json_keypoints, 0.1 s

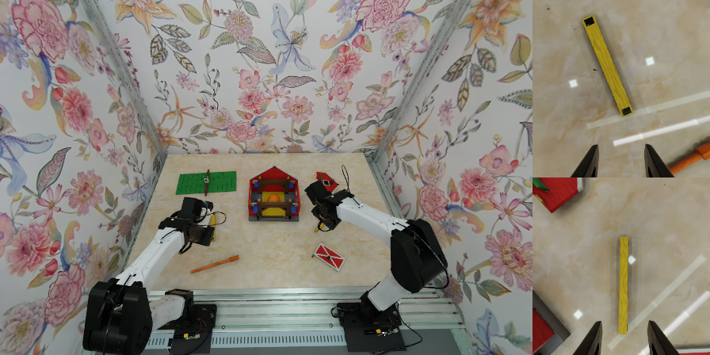R 326 -209 92, 39 -26 -88, -71 -70 -11, 37. L 255 265 82, 36 -9 -93, -27 -96 -1, 35. Camera -130 47 872, 65 -2 -76, -1 -100 1
{"right": {"points": [278.7, -178.3, 198.0, 345.6, -189.5, 95.1, 305.5, -228.8, 88.8]}, "left": {"points": [211.5, 275.7, 193.2, 247.4, 238.3, 81.5, 262.2, 291.4, 82.1]}}

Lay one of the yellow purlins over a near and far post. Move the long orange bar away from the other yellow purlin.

{"right": {"points": [280.3, -173.9, 183.2, 341.3, -194.9, 78.0, 299.3, -234.6, 77.5]}, "left": {"points": [229.5, 265.2, 194.1, 283.4, 237.6, 86.8, 283.6, 293.6, 87.1]}}
